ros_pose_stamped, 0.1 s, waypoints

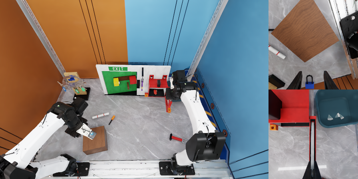R 365 -299 234, 48 -2 -88, -6 -100 -1, 4. L 158 236 177, 0 1 -100, -89 45 0, 39. Camera -123 -69 888, 64 0 -77, -1 -100 -1
right_pose: {position: {x: 0.3647, y: -0.2989, z: 0.2339}, orientation: {x: 0.968, y: -0.030, z: 0.250, w: 0.004}}
right_gripper: {position: 0.0041}
left_pose: {position: {x: 0.1581, y: 0.2355, z: 0.1771}, orientation: {x: -0.523, y: 0.852, z: 0.002, w: 0.004}}
left_gripper: {position: 0.0393}

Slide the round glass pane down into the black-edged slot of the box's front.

right_pose: {position: {x: 0.3600, y: -0.3010, z: 0.2249}, orientation: {x: 0.974, y: -0.035, z: 0.223, w: 0.003}}
right_gripper: {position: 0.0000}
left_pose: {position: {x: 0.1581, y: 0.2355, z: 0.1771}, orientation: {x: -0.523, y: 0.852, z: 0.001, w: 0.004}}
left_gripper: {position: 0.0399}
